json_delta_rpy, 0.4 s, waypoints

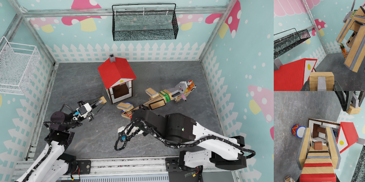R 157 -40 345, 59 43 -68, 56 39 73, 31. L 241 115 311, 51 -85 15, -76 -52 -39, 30. Camera -105 -27 986, 51 -3 -86, -3 -100 2

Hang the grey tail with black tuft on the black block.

{"right": {"position": {"x": 0.8, "y": 8.5, "z": 39.1}, "rotation": {"roll": 8.4, "pitch": -4.6, "yaw": 3.7}, "grip": 0.00}, "left": {"position": {"x": -60.3, "y": -30.6, "z": 42.0}, "rotation": {"roll": 5.3, "pitch": -24.7, "yaw": -13.6}, "grip": 0.00}}
